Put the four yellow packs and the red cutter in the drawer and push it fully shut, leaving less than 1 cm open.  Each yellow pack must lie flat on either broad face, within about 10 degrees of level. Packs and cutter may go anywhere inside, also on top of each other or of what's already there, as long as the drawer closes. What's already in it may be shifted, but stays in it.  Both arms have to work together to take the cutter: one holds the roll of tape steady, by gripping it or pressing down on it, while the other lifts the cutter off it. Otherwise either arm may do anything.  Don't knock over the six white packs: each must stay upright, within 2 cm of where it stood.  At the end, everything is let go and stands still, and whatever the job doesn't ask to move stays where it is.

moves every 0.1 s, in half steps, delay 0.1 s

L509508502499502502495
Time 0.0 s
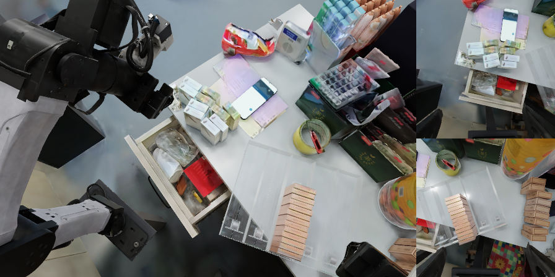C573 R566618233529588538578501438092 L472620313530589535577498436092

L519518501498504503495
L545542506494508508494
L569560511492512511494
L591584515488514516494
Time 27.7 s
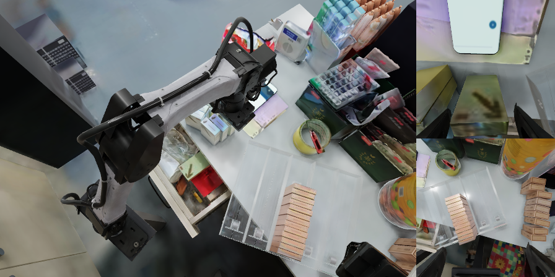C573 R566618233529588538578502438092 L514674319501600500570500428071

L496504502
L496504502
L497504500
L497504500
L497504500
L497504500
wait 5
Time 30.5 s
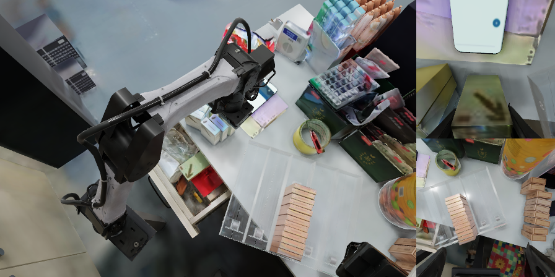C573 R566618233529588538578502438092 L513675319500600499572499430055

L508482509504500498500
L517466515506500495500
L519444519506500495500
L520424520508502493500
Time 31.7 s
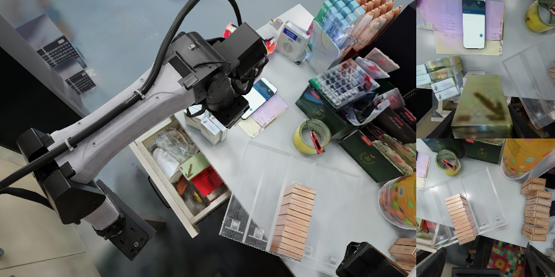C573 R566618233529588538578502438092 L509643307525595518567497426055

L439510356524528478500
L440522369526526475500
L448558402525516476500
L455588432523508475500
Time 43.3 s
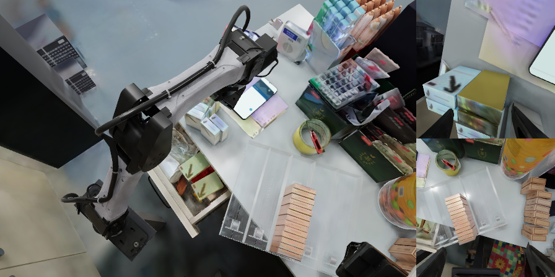C573 R566618233529588538578502438092 L502671336472593524582536455065

L524536495506498505500
L528536489506498505500
L535534483505498504500
L539534481
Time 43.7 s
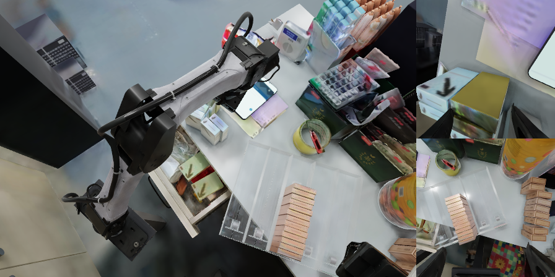C573 R566618233529588538578502438092 L503673335471592527581538456065

L540534482
L543532482
L541530481
L539528481
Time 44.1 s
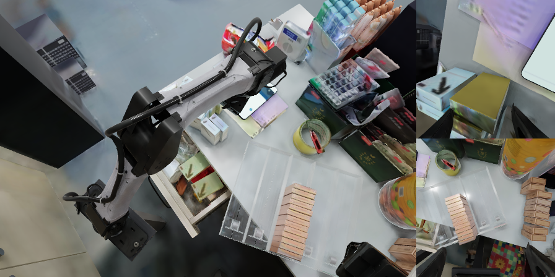C573 R566618233529588538578502438092 L506673334469590529580542457065

L540488490498496486500
L544448495502498474500
L535426496499500467500
L520412497495500466500
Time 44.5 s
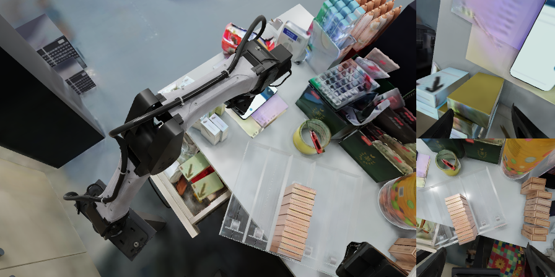C573 R566618233529588538578502438092 L510671333474593527582536456065

L498402506484512458500
L482400524476522448500
L472438521473524455500
L480478507473526465500
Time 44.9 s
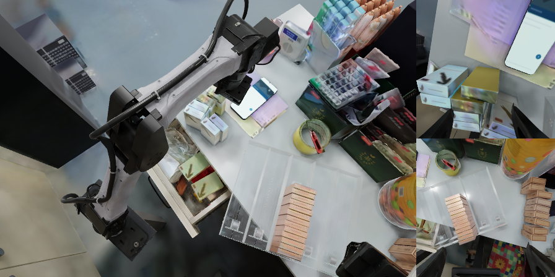C573 R566618233529588538578502438092 L506662334490598515586516451065

L502500491482522477500
L511510481488518486500
L516516489493510492500
L515522496497506498500
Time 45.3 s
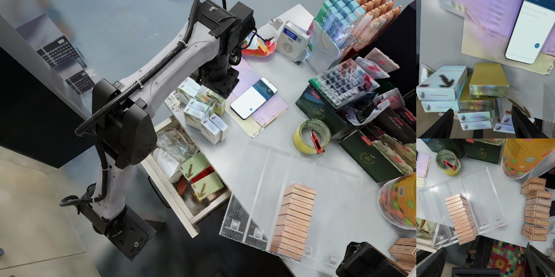C573 R566618233529588538578502438092 L503663334500600503583502444065

L513516499
L510516500
L510514500
L510512500
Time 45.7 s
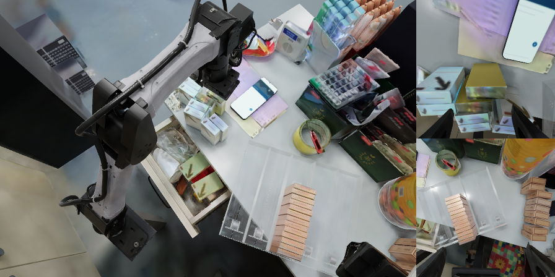C573 R566618233529588538578502438092 L503664334501600502582501442065

L509512502
L509512502
L509512502
L510512500
L510512500
L506510499
L504510501
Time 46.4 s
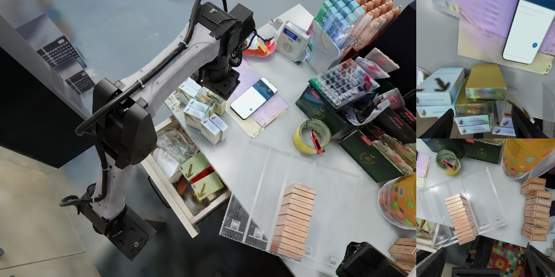C573 R566618233529588538578502438092 L504665334501600503582501442065

L504510501
L506508499
L506508499
L507508500
L504508501
L506508502
L506508502
L507508500
L512502507501500498507
L519498514504500495507
L524508518502502497500
L527520517
L517522507
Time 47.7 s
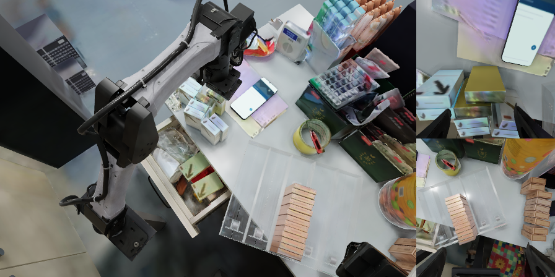C573 R566618233529588538578502438092 L505665335502600503582500442071

L507520500
L502522494
L502520494
L507506498
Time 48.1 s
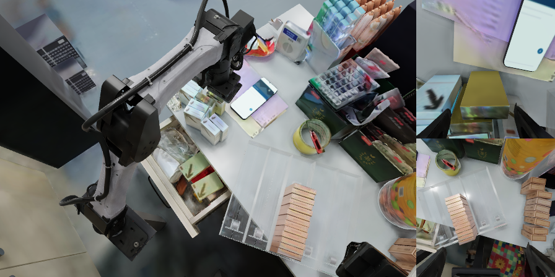C573 R566618233529588538578502438092 L505671336501600502582500442071

L507498498
L505510496500500497500
L505522496497500500500
L505518496
